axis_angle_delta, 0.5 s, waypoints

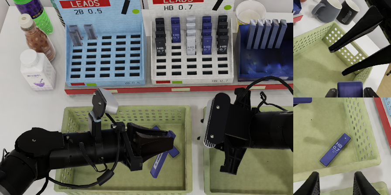R 268 -18 208, 25 64 -73, 97 -15 20, 25. L 235 57 232, 28 -90 -33, -66 -43 61, 19. Camera -3 -3 879, 44 14 -89, 10 -99 -10

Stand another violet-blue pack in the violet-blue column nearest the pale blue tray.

right position: -3.4 1.0 4.0; rotation: 0.44 -0.53 0.73 19.4; gripper: 2.5
left position: 0.1 0.2 0.4; rotation: -0.29 0.90 0.33 63.1; gripper: 1.3
